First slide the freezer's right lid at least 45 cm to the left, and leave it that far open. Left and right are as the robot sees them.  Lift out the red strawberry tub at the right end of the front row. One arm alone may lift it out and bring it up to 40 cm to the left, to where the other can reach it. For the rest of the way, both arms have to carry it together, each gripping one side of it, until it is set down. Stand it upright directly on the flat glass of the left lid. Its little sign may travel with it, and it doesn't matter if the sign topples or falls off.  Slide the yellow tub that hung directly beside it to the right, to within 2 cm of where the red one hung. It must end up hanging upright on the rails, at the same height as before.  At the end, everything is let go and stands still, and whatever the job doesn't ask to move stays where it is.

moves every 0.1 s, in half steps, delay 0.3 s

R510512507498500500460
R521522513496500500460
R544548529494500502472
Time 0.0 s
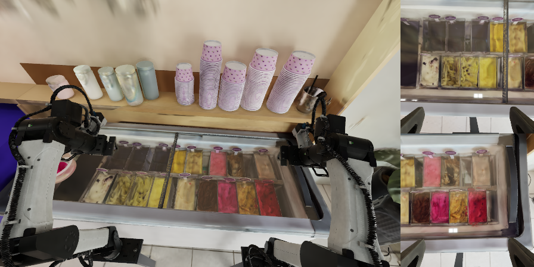C547 R591625335504588547600500493094 L412625343502588548600502492094

R568566544492498500492
R587588561492496502500
R596596576494492502500
R604602582494490502500
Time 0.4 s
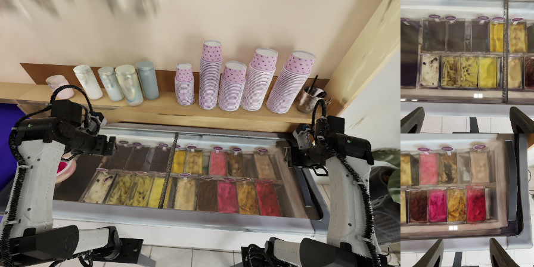C547 R597632336505591541599499489049 L412625343502588548600502492094

R605602584496488500500
R605604584496488500500
R607600584496488500500
R611592586498490498500
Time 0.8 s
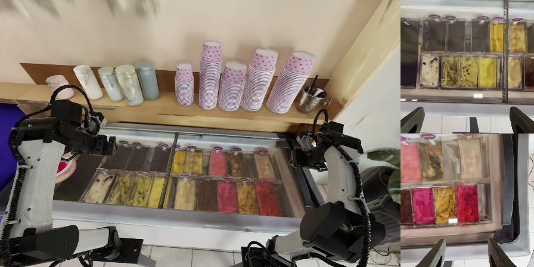C547 R613650345503595531599501489048 L412625343502588548600502492094

R615586589500490496500
R608588580500490496500
R600596572498492498500
R579598555500494498500
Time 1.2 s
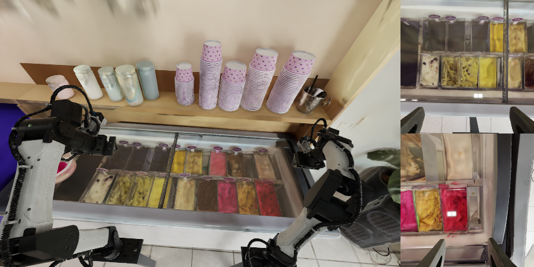C547 R630670356500597523600502491048 L412625343502588548600502492094

R562596544502494498500
R542570528504496496500
R536546528508496496500
R529518524508496494500
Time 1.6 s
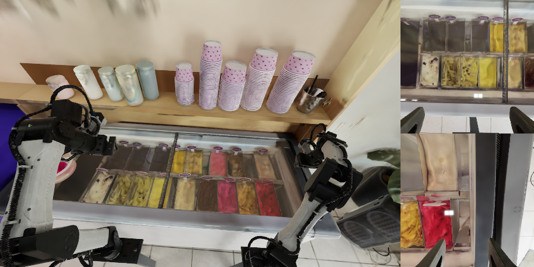C547 R642688364499598520600503493048 L412625343502588548600502492094

R521506517506498496500
R515502513
R513502511
R512502509
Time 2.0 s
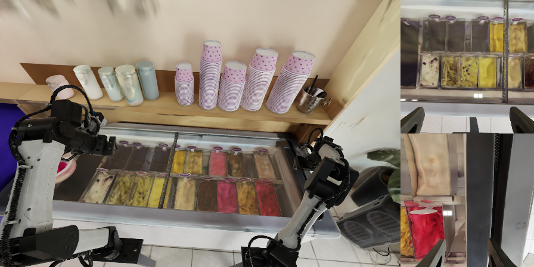C547 R645694366500598521600502494048 L412625343502588548600502492094

R512504509
R508504504
R506502502
hold
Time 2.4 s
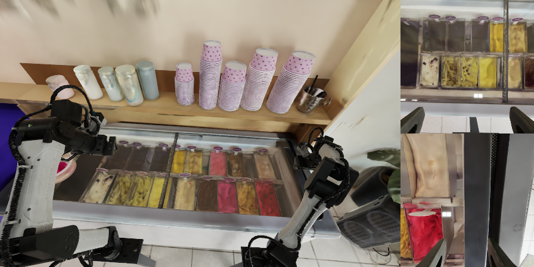C547 R646694367501598522600501494048 L412625343502588548600502492094

hold
hold
hold
hold
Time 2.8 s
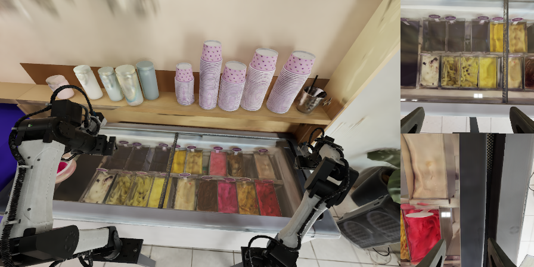C547 R647694367501597522600500494048 L412625343502588548600502492094

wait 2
R502514500
R506530498
R508546498
R510556497
R504562494
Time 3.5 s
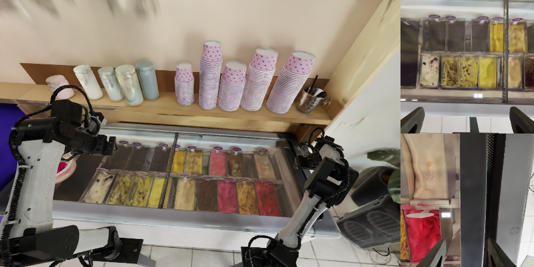C547 R647695367500597523600501494048 L412625343502588548600502492094

R498566492
R484550493
R472534494
R446518497
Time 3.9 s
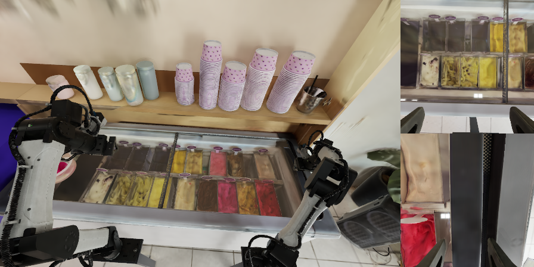C547 R649701368501597523600500494048 L412625343502588548600502492094

R424506502
R398502504
R378502505
R349502506495496510500
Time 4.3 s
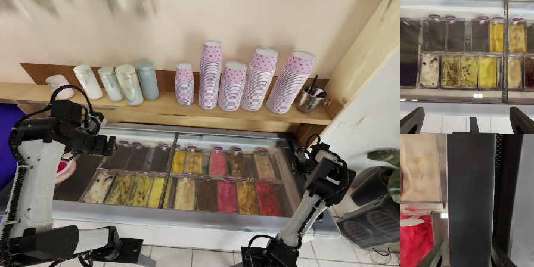C547 R647706367502597524600499494048 L412625343502588548600502492094

R354506504495494518500
R362506502493490524500
R350506504493490526500
R336506503495490526500
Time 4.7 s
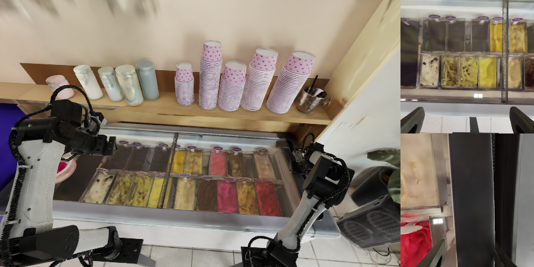C547 R645705367513596526599489490049 L412625343502588548600502492094

R346506503497490526500
R328506502497490526500
R348506501497488526500
R368506501497490526500
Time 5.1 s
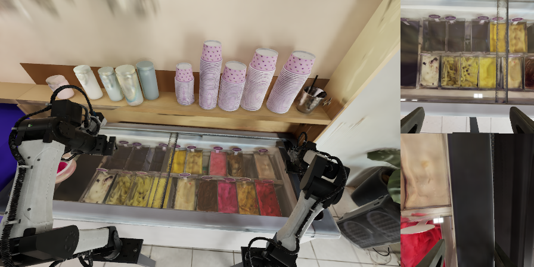C547 R637705368514596525599489489049 L412625343502588548600502492094

R358506502497490526500
R344506501499490526500
R352506500499490526500
R334506503499488526500
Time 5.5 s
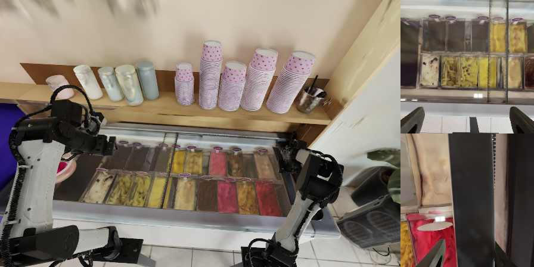C547 R628705368513596523599489490049 L412625343502588548600502492094

R352506502499488526500
R370506499499488526500
R360506498499488526500
R344506499499490524500
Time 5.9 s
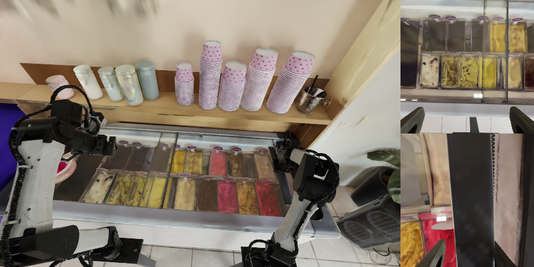C547 R619705369513596523599489489049 L412625343502588548600502492094

R354506498499490524500
R338506499499490524500
R356506498499488524500
R348504497501490524500
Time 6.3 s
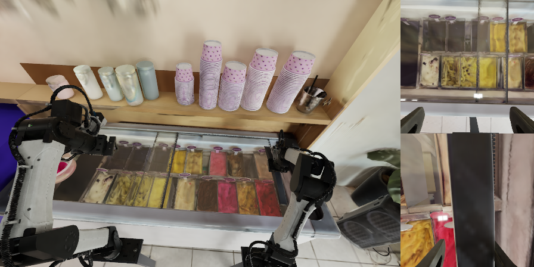C547 R612705369513597522599489489049 L412625343502588548600502492094

R338504499501490524500
R356504498503490524500
R346504497503490524500
R368504497503490524500
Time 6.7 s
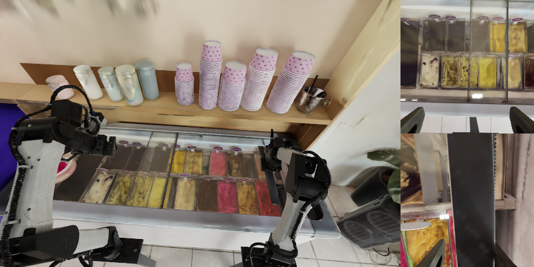C547 R604705370513597521599489490049 L412625343502588548600502492094

R358504498503490524500
R346504499503490522500
R332504499503490522500
R350504498503490522500
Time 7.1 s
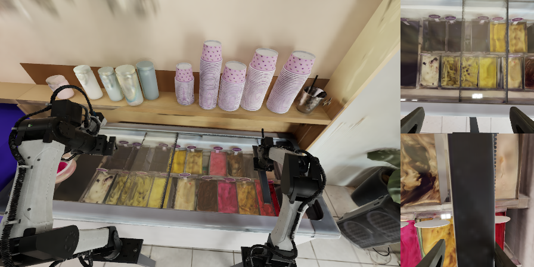C547 R594705370513597521599489490049 L412625343502588548600502492094

R374504497503490524500
R372504497503490524500
R364504498503494522500
R346504499503494522500
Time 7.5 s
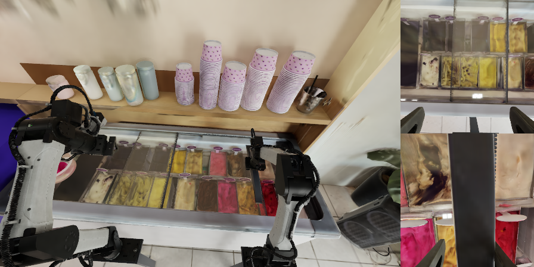C547 R581705371513597521599489492049 L412625343502588548600502492094

R356504498503494522500
R374504497501492524500
R370504499501492524500
R362504500499494524500
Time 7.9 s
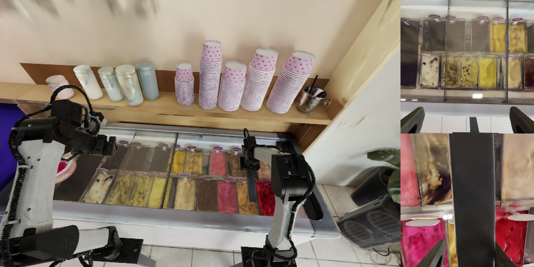C547 R575705371514597522599488491049 L412625343502588548600502492094

R346504501499496522500
R356504500501494524500
R374504499503492524500
R370504499503492524500
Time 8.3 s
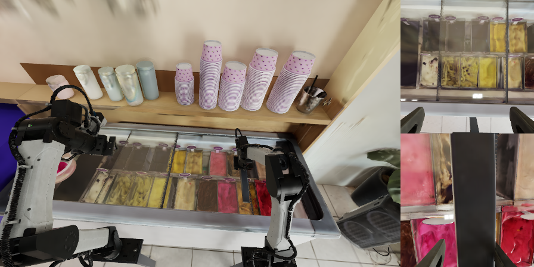C547 R565705372514597521599488491049 L412625343502588548600502492094

R362506500503496522500
R344504501503496522500
R356504502503494524500
R374506501505492524500
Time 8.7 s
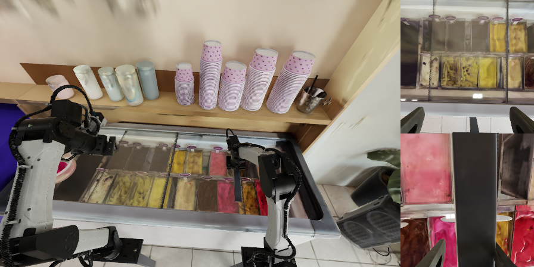C547 R557705372514597521599488492049 L412625343502588548600502492094

R370506501505494524500
R362506502503496522500
R342506503503496522500
R354506502505494522500
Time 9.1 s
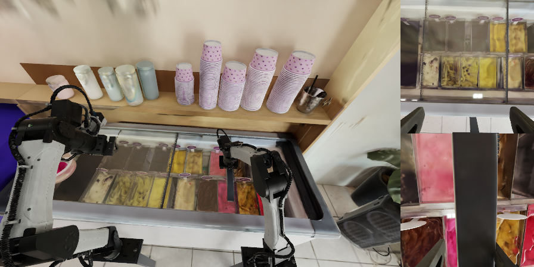C547 R547705373513597521599488493049 L412625343502588548600502492094

R372506501509492525500
R368506503509494525500
R360506504507496522500
R366506502505496522500
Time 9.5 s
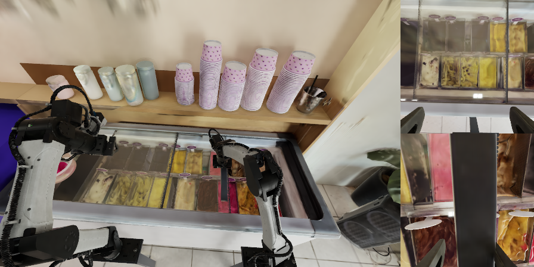C547 R538705373514597520599488492049 L412625343502588548600502492094

R356506504507494522500
R352506504509494523500
R380498503509494525500
R410492501511494523500
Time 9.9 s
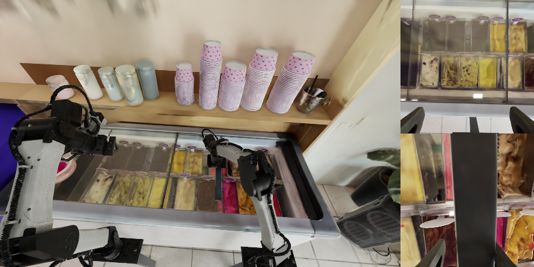C547 R531705373514597519599487492049 L412625343502588548600502492094

R444474499509496523500
R470458496509496523500
R486428491509496523500
R505400486507496520500
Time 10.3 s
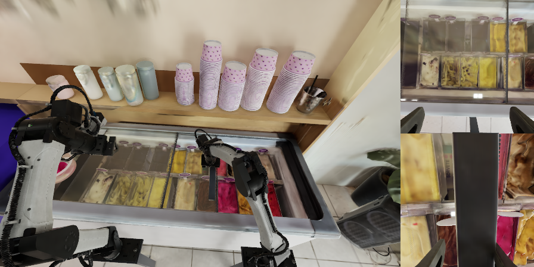C547 R524705374513597520599488493049 L412625343502588548600502492094

R505404488507496514500
R501422490508496508500
R501450488506498504500
R505470486
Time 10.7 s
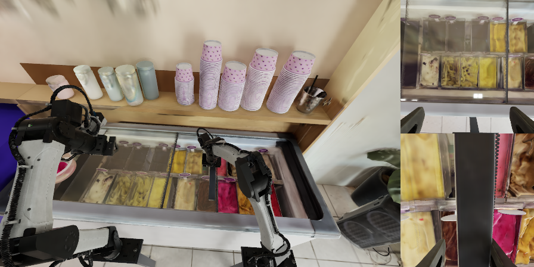C547 R523699373505598521600497494048 L412625343502588548600502492094

R507474486
R509474486
R507474488
R506476492
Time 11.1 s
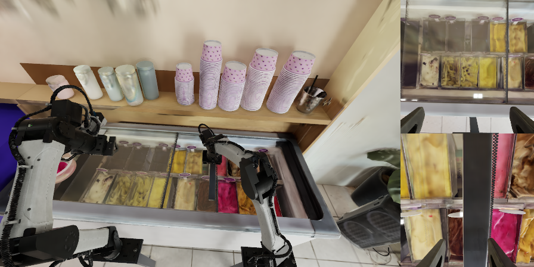C547 R522696373502598522600500494048 L412625343502588548600502492094

R506486496
R506500496
R506508498
R506508498
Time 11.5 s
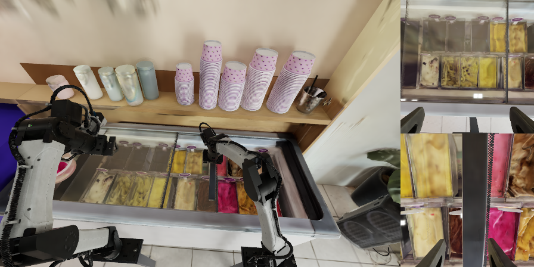C547 R523692373500597524600501494048 L412625343502588548600502492094

R506506500
R504508498
R502508498
R502506498
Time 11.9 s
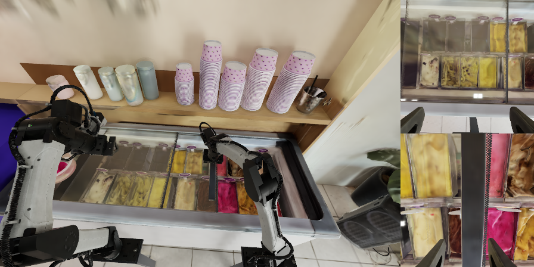C547 R523691373501597524600500494048 L412625343502588548600502492094

R502506498
R500506498
R500506498
R500506500
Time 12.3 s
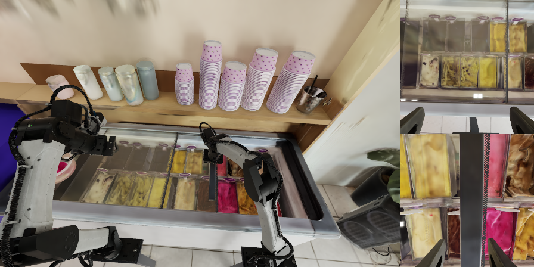C547 R523691373502597524600499494048 L412625343502588548600502492094

R512504495498500500479
R523504491498500500479
R551498481498500500489
R573480482
R605466482510500507500
R617460487515498511500
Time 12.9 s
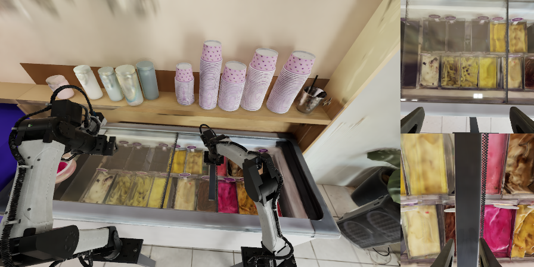C547 R527696368505598519600496495028 L412625343502588548600502492094

R621476485517496511500
R619496485517494513500
R615510484517492511500
R615514484517490511500
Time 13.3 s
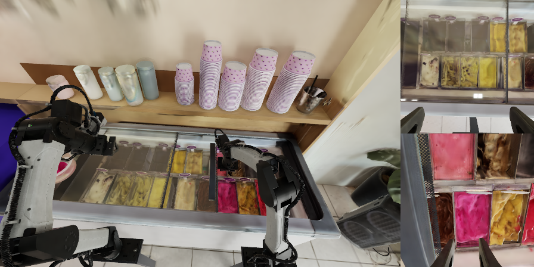C547 R546695361508598515599493492028 L412625343502588548600502492094

R615512490519488511500
R617510493521488511500
R620510495522488509500
R621512493522486509500
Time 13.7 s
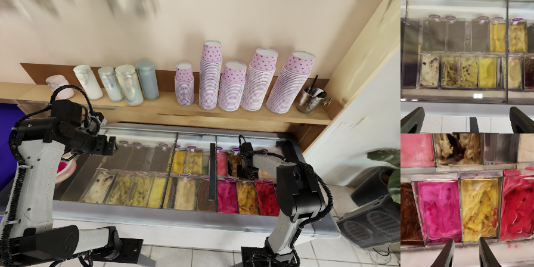C547 R572700349507599513599494490028 L412625343502588548600502492094

R623512493522484507500
R625514491522484505500
R620526495522484503500
R614544498522482503500
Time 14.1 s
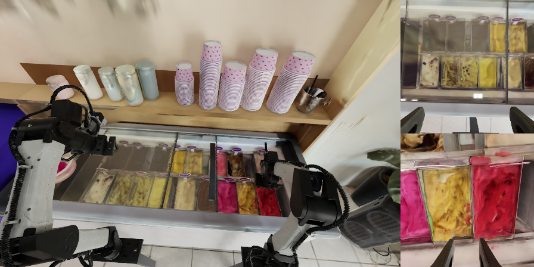C547 R592705342505599513599497488028 L412625343502588548600502492094

R590580507518482505500
R569606512514482505500
R547604523516484503500
R540592532518488501500
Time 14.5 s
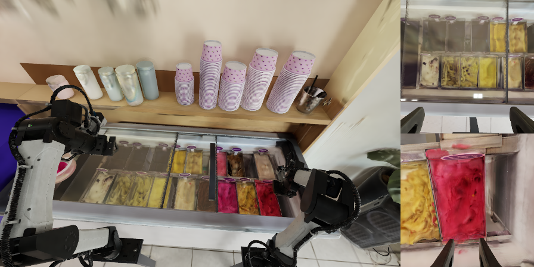C547 R615712335504599516599498488028 L412625343502588548600502492094

R536560540522490499500
R530540542520494499500
R524514543522494497500
R519500545520496499500
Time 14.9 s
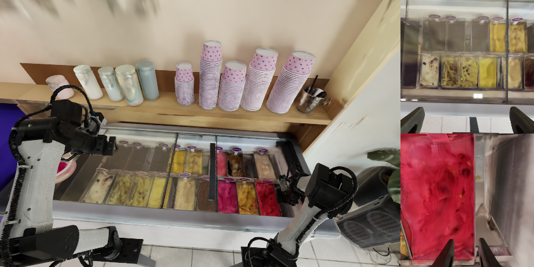C547 R620728333500599514600501492028 L412625343502588548600502492094

R516496543518496499500
R514496537516498501500
R512498535516498501500
R512498535516498503500
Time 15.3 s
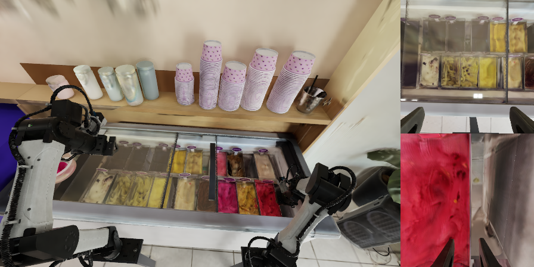C547 R622732333501599516600500494028 L412625343502588548600502492094

R510498529514500503500
R505498520510500503500
R499500510
hold
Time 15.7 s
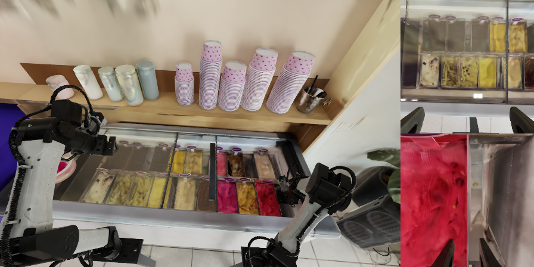C547 R623732337501598521600500494028 L412625343502588548600502492094

hold
hold
hold
hold
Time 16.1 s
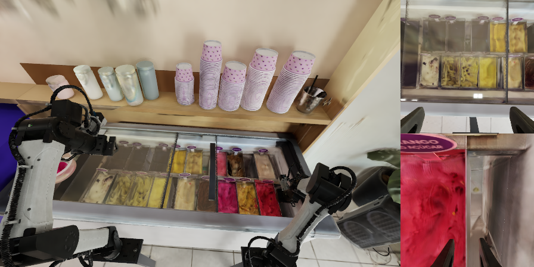C547 R623732338500597524600501495028 L412625343502588548600502492094

R498508498
R496514498
R494530498
R492540498
R494546500
R496546500
R500542502
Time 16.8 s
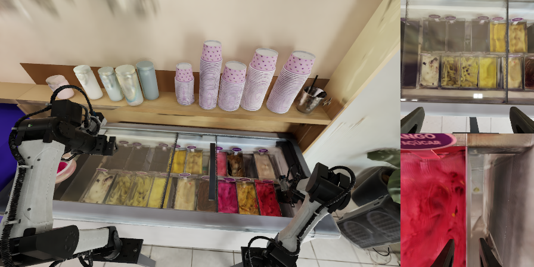C547 R623735338499597523600502495028 L412625343502588548600502492094

R502542506
R504534508
R503528510
R502516508
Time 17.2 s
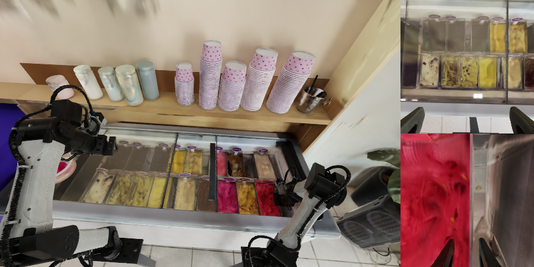C547 R622742337499598522600503495028 L412625343502588548600502492094

R502506508
R500500504
hold
hold
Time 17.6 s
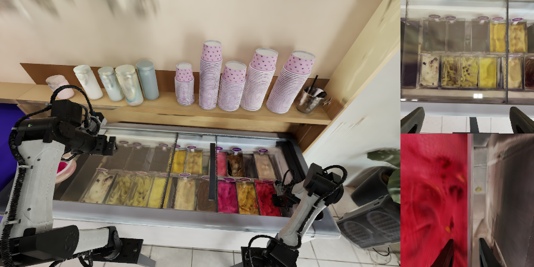C547 R623747337499597523600502495028 L412625343502588548600502492094

hold
hold
hold
hold
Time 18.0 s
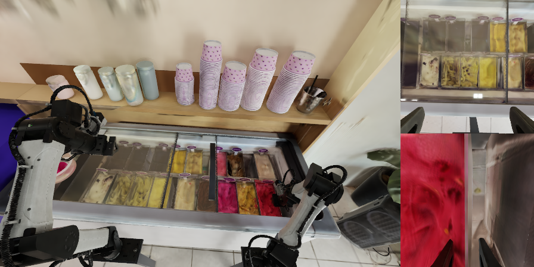C547 R623747338500597524600501495028 L412625343502588548600502492094

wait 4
R498500498498500500472
R498500498498500498472
R500500496498500498489
R502500496
hold
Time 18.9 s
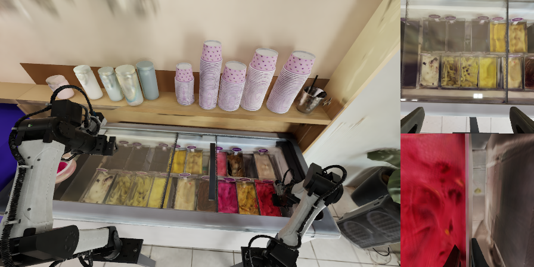C547 R623747338500597524600502494008 L412625343502588548600502492094

hold
R501490510502500502496
R499478522508500506496
R501478522508500506496
R499478520506502506496
R501478522508502506496
R501478522508502506496
R501478522508500506496
R501478522508500506496
R501478522508500506496
R501478522508502504496
R501480522508500504496
R501480522510500505496
R503480522510500503496
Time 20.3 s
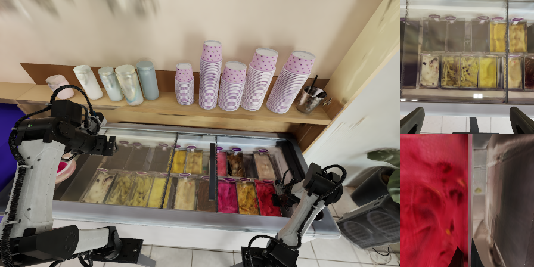C547 R622747338499597523600502495004 L412625343502588548600502492094

R503480522510500503496
R503480522510500503496
R503482522510500503496
R505482522510500501496
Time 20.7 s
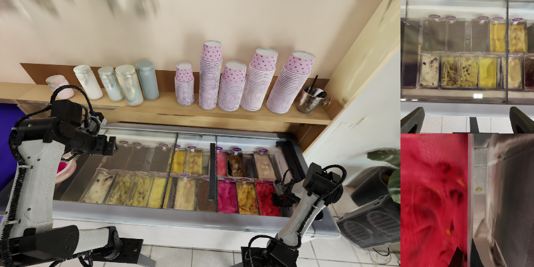C547 R622747338499598522600503494005 L412625343502588548600502492094

R505482522510498501496
R505482522510498499496
R505482520510498501496
R505484520510498501496
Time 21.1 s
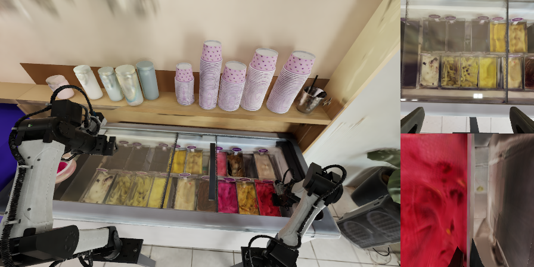C547 R622747338498598522600504493005 L412625343502588548600502492094

R503484518510498501496
R503484520510498499496
R503486518508498498496
R503488516508498500496
R501494510
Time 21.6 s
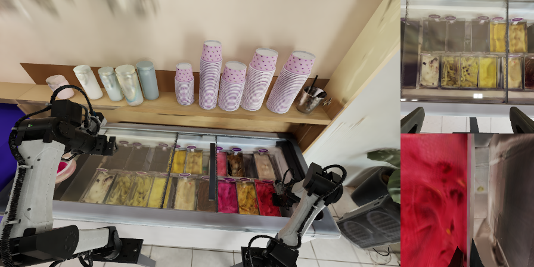C547 R622746338497597522600504494005 L412625343502588548600502492094

R501496510
R499496512
R499496512
R499496512
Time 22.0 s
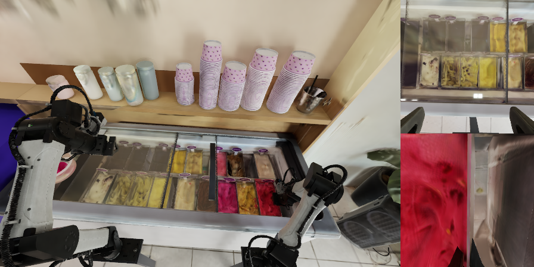C547 R622745339498597523600504494005 L412625343502588548600502492094

R499496512
R497496512
R497496512
R499496512
R499496512
R497490510 L500500500500500500460
R497484510 L500500500500500500460
R496466506504500502496 L500500500500500500461
R494452502502500504496 L500500500500500500481
R492428500 L500500500500500500491
R492414502
